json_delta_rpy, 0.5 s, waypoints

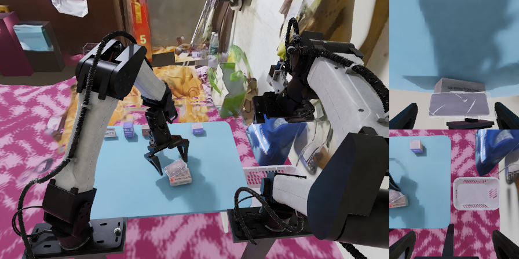R 193 -257 268, 44 0 -90, 0 -100 0, 92. L 243 8 42, -50 -29 -82, 53 -85 -2, 93. Camera -255 11 649, 74 -10 -67, -10 -99 4

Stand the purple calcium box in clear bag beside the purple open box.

{"right": {"position": {"x": -0.4, "y": 0.1, "z": -0.3}, "rotation": {"roll": -0.2, "pitch": -0.6, "yaw": 0.1}}, "left": {"position": {"x": 2.0, "y": -1.2, "z": 0.8}, "rotation": {"roll": -0.3, "pitch": -0.5, "yaw": 0.0}, "grip": 0.95}}
